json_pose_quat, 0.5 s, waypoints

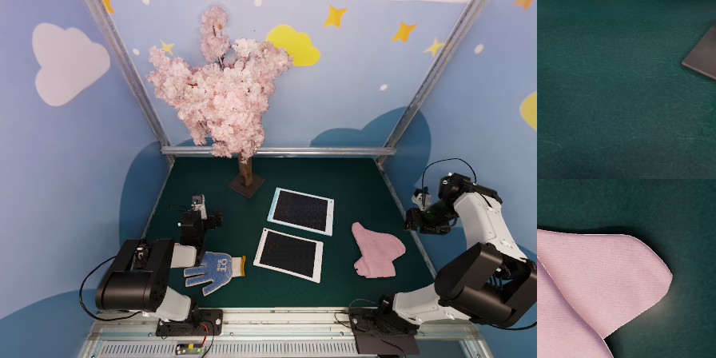R 250 -448 160, 10 -3 -99, -21 -98 1, 52. L 373 316 77, 92 7 -39, 7 -100 -1, 95. Camera -56 70 799, 64 -1 -77, -1 -100 1
{"right": {"position": [0.250, -0.448, 0.160], "rotation": [0.009, 0.993, -0.107, 0.051], "gripper": 0.052}, "left": {"position": [0.373, 0.316, 0.077], "rotation": [0.022, -0.835, -0.029, -0.550], "gripper": 0.095}}

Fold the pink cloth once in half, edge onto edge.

{"right": {"position": [0.234, -0.478, 0.061], "rotation": [-0.001, 0.994, -0.111, -0.009], "gripper": 0.051}}
